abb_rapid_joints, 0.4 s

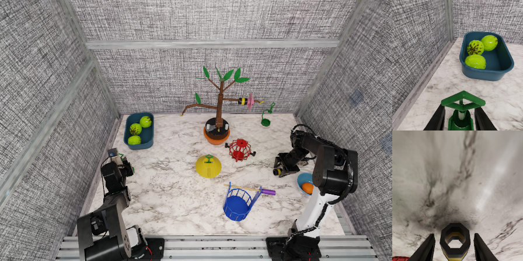R joints -13 114 75 -58 -13 65, 329 -342 21, -5 24 -97, -98 -19 1, 50. L joints 23 72 18 34 6 2, 337 424 127, 90 26 -34, 28 -96 -1, 35. Camera -123 70 887, 64 0 -77, 0 -100 -1
T_ROB_R: MoveAbsJ [-13.0,113.9,75.4,-58.1,-13.2,65.2], vmax, fine, tool0;
T_ROB_R: g_MoveTo 49.7;
T_ROB_L: MoveAbsJ [22.6,72.2,17.8,34.2,5.6,2.2], vmax, fine, tool0;
T_ROB_L: g_MoveTo 35.0;

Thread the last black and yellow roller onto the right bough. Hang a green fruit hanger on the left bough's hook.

T_ROB_R: MoveAbsJ [-12.6,114.1,74.7,-57.6,-13.6,65.6], vmax, fine, tool0;
T_ROB_R: g_MoveTo 50.6;
T_ROB_L: MoveAbsJ [22.1,72.4,17.7,35.1,5.6,2.1], vmax, fine, tool0;
T_ROB_L: g_MoveTo 33.9;
